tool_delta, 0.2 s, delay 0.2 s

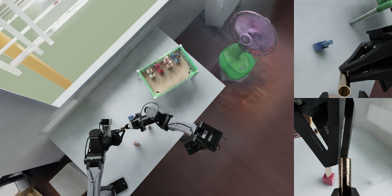R -109 1170 41, -92 24 -31, -33 -8 94, 14. L -145 1140 15, 54 67 51, 80 -60 -5, 36. Camera 1322, 0 99 17, 100 0 0

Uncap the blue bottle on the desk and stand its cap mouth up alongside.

R500500500500500500486 L506500511499497500489
